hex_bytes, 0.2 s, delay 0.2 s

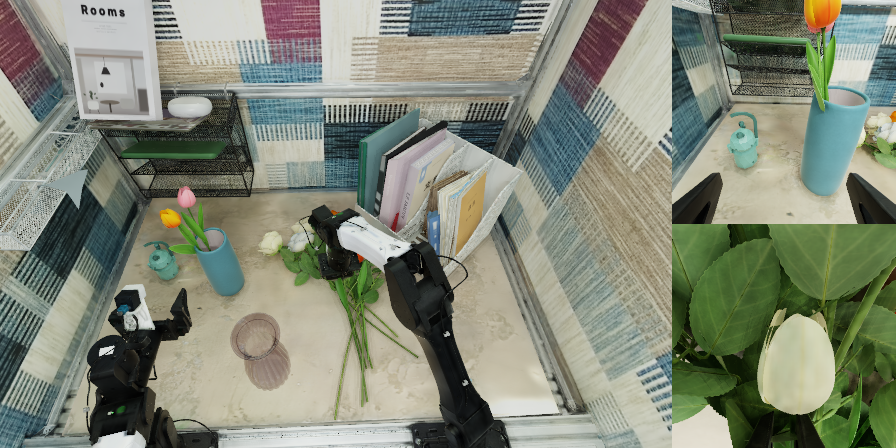R 10 857 506, -1 100 6, 98 0 21, 16. L -372 690 360, -5 10 99, 100 0 5, 92. Camera 886, 0 78 63, 100 0 0

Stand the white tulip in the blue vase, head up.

8057FB7FE800800800D29800800800800800800000
